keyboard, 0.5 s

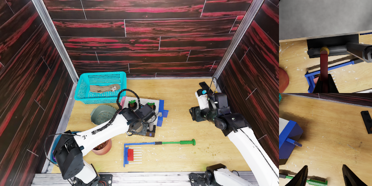R 290 649 409, -15 72 68, 98 0 21, 58. L -12 743 350, 8 95 31, 97 0 -26, 10. Camera 882, -1 78 63, 100 1 0

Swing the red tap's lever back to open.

R> r1 L> a14 w6 e26 x10
